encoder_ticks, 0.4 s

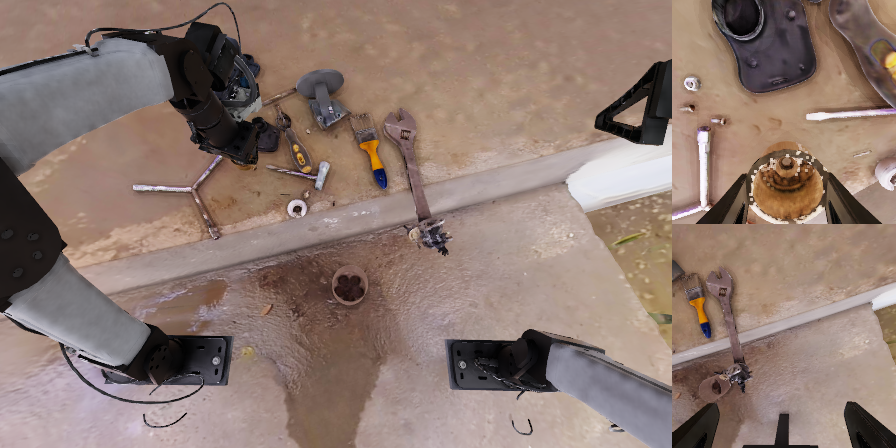R joints -12 73 96 -83 -8 -7, 264 -333 541, 51 3 -86, -3 -100 -5, 90. L joints -14 109 84 -55 2 6, 381 200 307, 15 -6 -99, -34 -94 1, 52. Camera 44 2 786, 37 1 -93, 2 -100 -1
1912,2878,3135,1105,1958,1964,90,1887,3290,3004,1418,2065,2111,52

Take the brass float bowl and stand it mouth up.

1898,2926,3157,1091,1976,1921,91,1889,3286,3003,1429,2059,2123,42
